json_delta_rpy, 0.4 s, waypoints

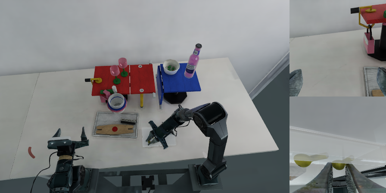R 165 -38 19, -31 64 -70, -90 -43 1, 19. L 181 326 173, 97 10 -23, 7 -99 -11, 100. Camera -123 11 916, 54 -3 -84, -4 -100 1

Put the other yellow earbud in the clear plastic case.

{"right": {"position": {"x": 5.9, "y": 2.2, "z": 0.9}, "rotation": {"roll": 0.4, "pitch": -0.5, "yaw": -0.8}, "grip": 0.00}, "left": {"position": {"x": 0.0, "y": 0.0, "z": 0.2}}}
